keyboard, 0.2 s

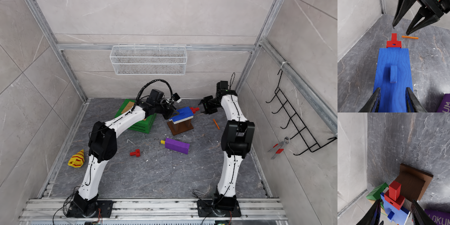R 212 720 655, -45 79 41, 32 57 -75, 41. L 51 705 611, 75 57 34, 40 1 -92, 34. Camera 877, 1 76 65, 100 -1 0

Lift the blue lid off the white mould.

R> x1 L> f1 x1
